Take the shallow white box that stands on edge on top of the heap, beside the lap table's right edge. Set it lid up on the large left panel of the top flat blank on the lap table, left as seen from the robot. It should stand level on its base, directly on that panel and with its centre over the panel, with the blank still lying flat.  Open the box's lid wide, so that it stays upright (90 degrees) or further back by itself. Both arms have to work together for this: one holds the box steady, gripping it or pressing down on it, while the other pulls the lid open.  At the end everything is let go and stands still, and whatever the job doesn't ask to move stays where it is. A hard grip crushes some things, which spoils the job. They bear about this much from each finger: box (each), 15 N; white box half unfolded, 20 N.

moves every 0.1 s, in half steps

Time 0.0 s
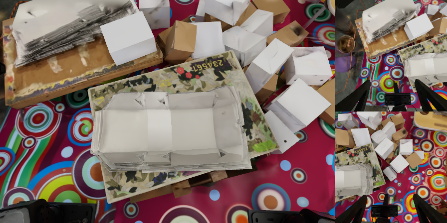C570 R594578293503590543600499496092 L417578302504589546600499494092

R499504516497486493500 L510508500498512502500
R499508530492470489500 L518514499495526503500
R499512544491458482500 L525518498493536505500
R496506548491448478500 L533520497493544503500
R495500546496446477500 L539522498493548503500
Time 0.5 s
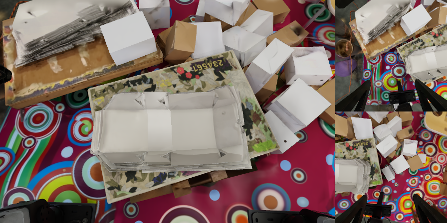C570 R594583300500593536599494514092 L419580301507591542598502479092

R497498546496444477500 L541522497494550501500
R495502546494442477500 L541520497494550501500
R494506548493442479500 L541520495496550499500
R492510547493442479500 L541518495496550499500
R493510545495442479500 L541518495496550499500
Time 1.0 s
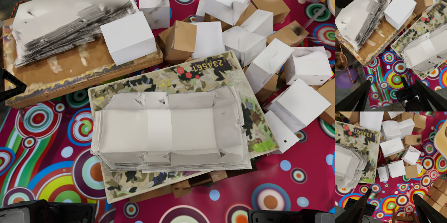C570 R594587309500596529588486546092 L425585300516593534588502453092

R491512545495440481500 L541518495498550498500
R491514545495440481500 L542518493499550496500
R489518545495440483500 L542516491499550496500
R489520545495440483500 L544514491499552496500
R487522544495440483500 L544514491499552494500
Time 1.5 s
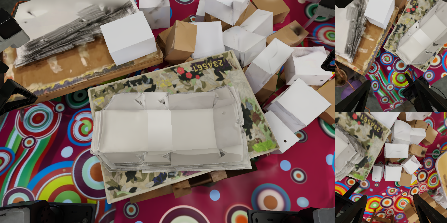C570 R592593318499597524565483574092 L430588299524593526571502429092

R485522544495440483500 L542516491499552494500
R485524542494440485500 L542514489501550492500
R485526542492440485500 L542514489502550490500
R485530540494440487500 L543512487502550490500
R483532542494440487500 L545512487502550490500
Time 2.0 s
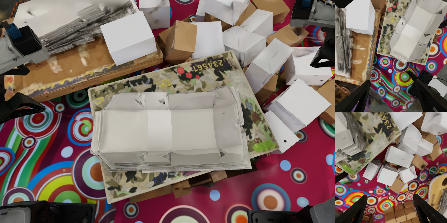C570 R590601327499599517535485592092 L436591297532593517548500412092

R481534540494440489500 L545512485502550488500
R481534540494438489500 L543510485504550487500
R480538535494438489500 L543510485504550487500
R480538535493438491500 L543508485504550487500
R478540535493438491500 L543508485505550485500
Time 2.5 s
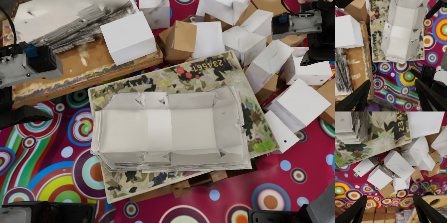C570 R586610334500599510501490599092 L442594295539592509520501402092

R478542533493438491500 L541508484505548483500
R477542529493442493500 L534504487504536487500
R480536525493448493500 L526498492502522488500
R482528521495454495500 L519496495502512490500
R490516514499468496500 L517496497499508492500
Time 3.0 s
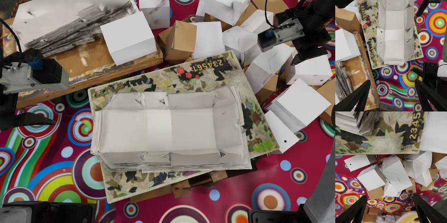C570 R583618339501600505473496596092 L445595293543590504504502400092

R492512511498472498500 L514496498499506492500
R492512511498476498500 L514496498499504492500
R490516513498476498500 L512496500499502494500
R488518510498476498500 L509498497
R488516510498476498500 L504500499
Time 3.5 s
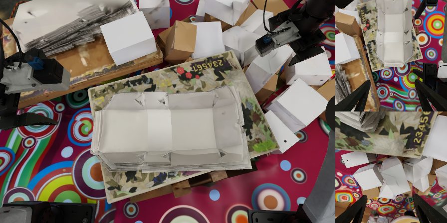C570 R582621340501600503460498592092 L447595293546589503502502400092

R488514512498478498500
R490516513498480498500
R492510509498484498500
R495504505500488498500
R495498505500492498500
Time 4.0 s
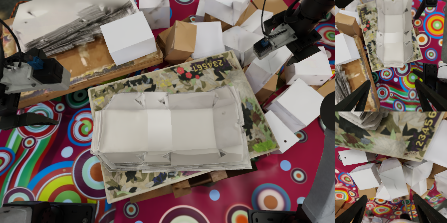C570 R581624341501600502454499589092 L447595293546589503502502400092

R495498505500494498500
R495498505502494498500
R495500503500494498500
R495502503
R497502504
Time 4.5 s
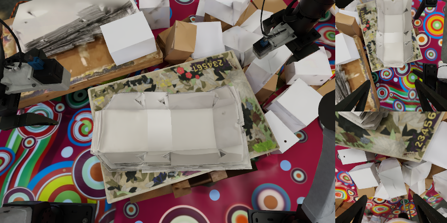C570 R580623341502600502452499588092 L447595293546589503502502400092

hold
hold
hold
hold
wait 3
R502526502
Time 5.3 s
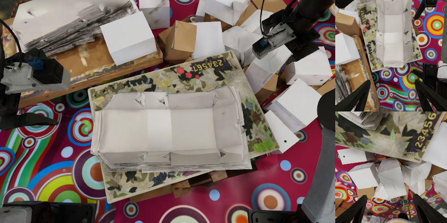C570 R580624342502600502451499587092 L447595293546589503502502400092

R502550502496500501500
R501566496492500501500
R501560494494500501500
R501548494
R502540490
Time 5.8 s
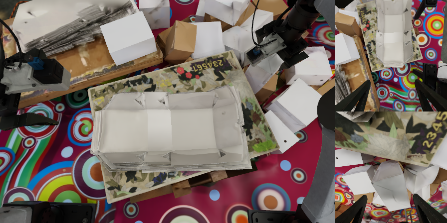C570 R580634342502600500451501587092 L447595293546589503502502400092

R501534492
R502532490
R501518492
R501512494
R501512496
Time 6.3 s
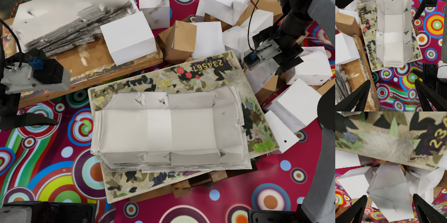C570 R580640342502600499451502587092 L447595293546589503502502400092

R501516492
R501518492
R501516492
R501510494
R501504492500500500495
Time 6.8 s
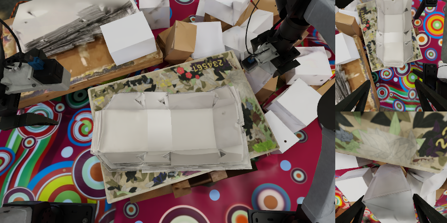C570 R580643342502600499451502587092 L447595293546589503502502400092

R501500494500500500495
R501500494500500500495
R503498494500500500495
R503498496500500500495
R503496496500500500495
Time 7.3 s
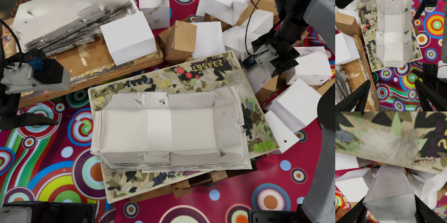C570 R580644342502600498451503587082 L447595293546589503502502400092

R502496498502500500495
R500496498502500500495
R502492498
R502490498
R500490500
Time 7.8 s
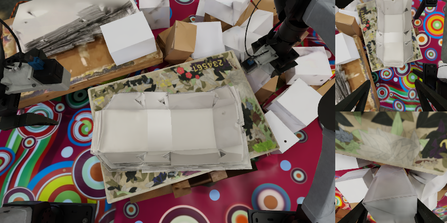C570 R580644341502600498451503587079 L447595293546589503502502400092

R500490502
R500490502
R499490504
R500492502
R500494502
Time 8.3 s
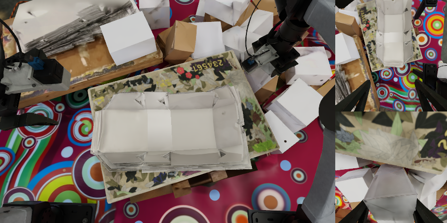C570 R580643341502600499451502587077 L447595293546589503502502400092

hold
hold
hold
hold
R500502500498500500495
R500502500498500500495
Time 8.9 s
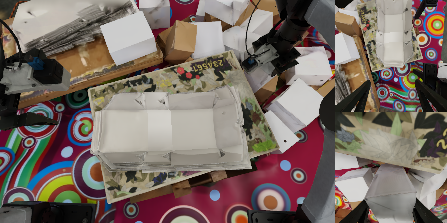C570 R580643342502600499451501587077 L447595293546589503502502400092

R500502502500500500495
R500502502500500500508
hold
hold
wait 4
R500454502
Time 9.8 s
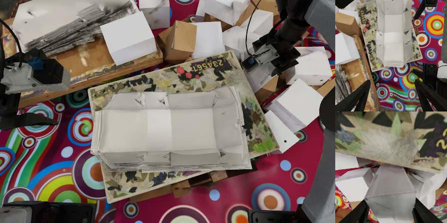C570 R580642341502600499451502587076 L447595293546589503502502400092

R500404502
R500374510512500500500
R499378516522500502500
R501384506526500500500
R499366504536500500500
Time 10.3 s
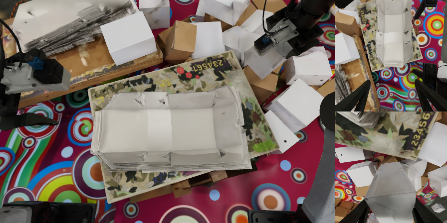C570 R580618343502600509451493587076 L447595293546589503502502400092

R498394500529546507500
R500426498520592515500
R500468498508632526500
R501494496501652533500
R473486506506626535500
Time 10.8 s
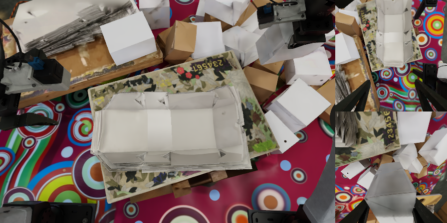C570 R580607343502598519506481598076 L447595293546589503502502400092

R445472513514594537500
R425460514520568540500
R408450507521552542500
R432460497513536533500
R435462491510532536500
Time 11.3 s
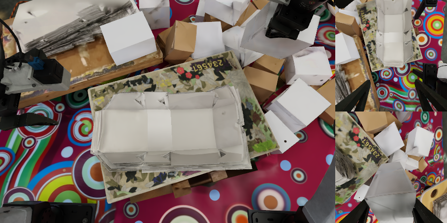C570 R568601347492594533544473586076 L447595293546589503502502400092

R430464497512532538500
R442472495507526532500
R432464485504524537500
R425460486505526541500
R439468486504522535500
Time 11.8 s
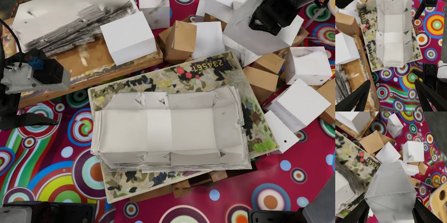C570 R557595348481588543560476577076 L447595293546589503502502400092

R430466480501522541500
R424466480500522547500
R440476480498518538500
R433476475494518539500
R425474478495520546500
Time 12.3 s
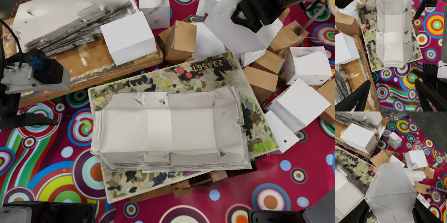C570 R545590347468581549571487569076 L447595293546589503502502400092

R409474473492520551500
R404476466487520557500
R405480462482520558500
R407488460478520557500
R409496459475518557500
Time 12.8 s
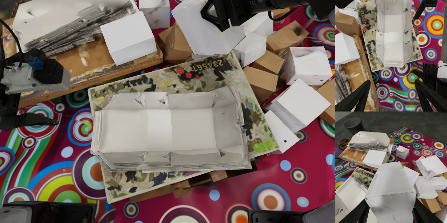C570 R529586344451570552578508562076 L447595293546589503502502400092

R410500457470516558500
R413504451465512555500
R414506443461510554500
R417506438459508554500
R418506434457506552500
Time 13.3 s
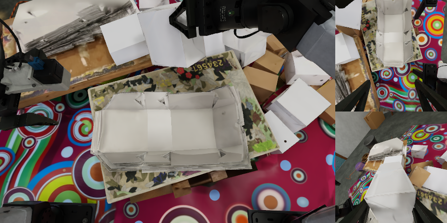C570 R509588337432557546573544553076 L447595293546589503502502400092

R424506429453504549500
R427508425452502547500
R432514422449500542500
R436520421447498540500
R440528421446498536500
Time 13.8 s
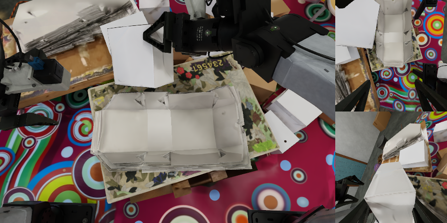C570 R495591326418547533557572539076 L447595293546589503502502400092

R442536422442498533500
R463526441456498523500
R467530444454498521500
R465538444454496521500
R468538448459496516500
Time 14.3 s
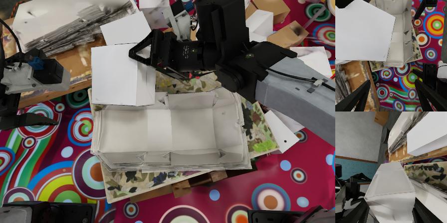C570 R486597317411541521545587520076 L447595293546589503502502400092

R469550442456494511500
R472554447456494509500
R474562447454494507500
R480556458463496504500
R484556463465496502500
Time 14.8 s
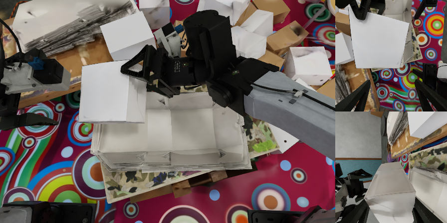C570 R481601309408538512539592506076 L447595293546589503502502400092

R487554467467496501500
R487556466469496501500
R489554468472496499500
R489550468474496500500
R490546472476496500500
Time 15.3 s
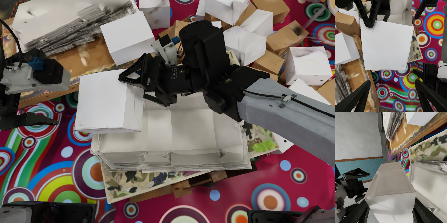C570 R479604305407537507537593497076 L447595293546589503502502400092

R492546472476496498500
R492548472476496498500
R492546474478498498500
R494544477480498497500
R497540481482498497500
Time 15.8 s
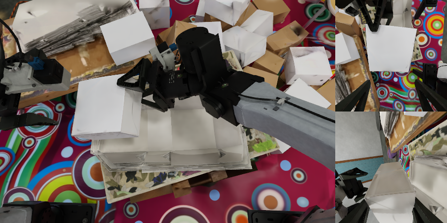C570 R478606303407536505536593492076 L447595293546589503502502400092

R498536486486498498500
R500536486487498496500
R500538486487498496500
R500536486487498496500
R500532488488498496500
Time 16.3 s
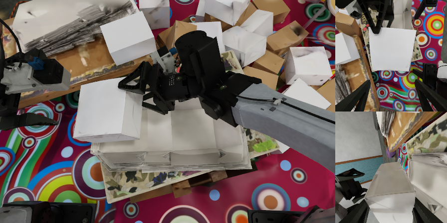C570 R478609303407537504537592489076 L447595293546589503502502400092

R497516491494498499500
R499504496
hold
hold
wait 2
R500526498497496504506
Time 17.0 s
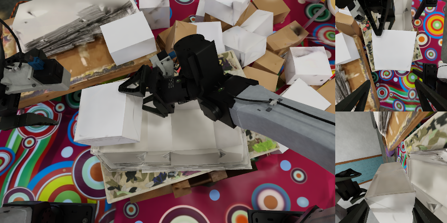C570 R478611301407538502537592486076 L447595293546589503502502400092

R500552498496492510500
R503570496493492505500
R505570495490496500500
R506552499494498499500
R505540505
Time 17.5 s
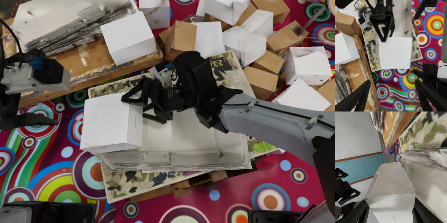C570 R477623300406534497534593487076 L447595293546589503502502400092

R505536505
R507536505
R507526507
R505520507
R507512507
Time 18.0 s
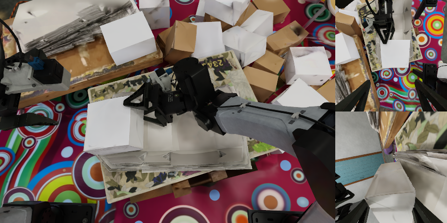C570 R477628300406534496534593487076 L447595293546589503502502400092

R507508507
R507506507
R507506507
R507506507
R507506507500502500517
R507506507500502500517
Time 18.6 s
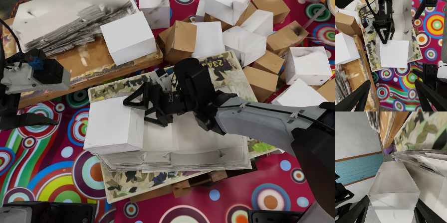C570 R477628300406534496534593486083 L447595293546589503502502400092

R505506507500502500510
R501502504
hold
hold
R500504500503500496500
R502510498505500495500
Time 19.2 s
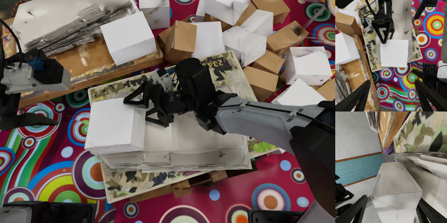C570 R478629300406534497534593486092 L447595293546589503502502400092

R503520496510498489500
R503526496514496486500
R501530496519496485500
R498528500523496485500
R506522503522496489500 L506518501499500504495
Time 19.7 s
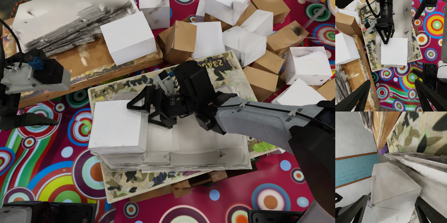C570 R480634299409541497541591491092 L447595293546589502502501400091

R514518500518496491500 L510538500498500510495
R529512499513496492500 L512554498497500516492
R539508496509498493500 L511556496499498518492
R544492501511500498500 L507554497499496518492
R545480497510500500500 L507554497499496520492
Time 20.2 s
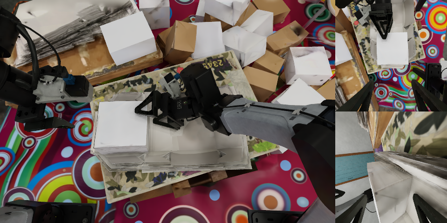C570 R486638299411545497545589496092 L450607292538592499500499400077

R535466481507500495500 L506554499499496520492
R524452467507498493500 L507554497501496520492
R512442463509498493500 L504552499501496518492
R503436470515498496500 L502546500499496518492
R498442473513498496500 L500536502500496514492
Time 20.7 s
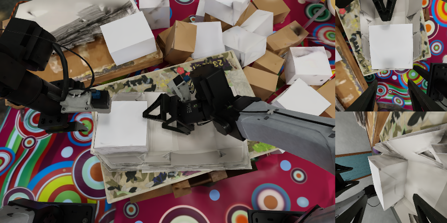C570 R491634294413549496550587494092 L453617291529596498499498400063

R497460479511498496500 L499524504500496510492
R496472489511500498495 L499524504500496510492
R495478495510500500495 L501526504500496510492
R495478495510500500492 L502528502498498510492
R495476495510498502492 L500526502498498510492
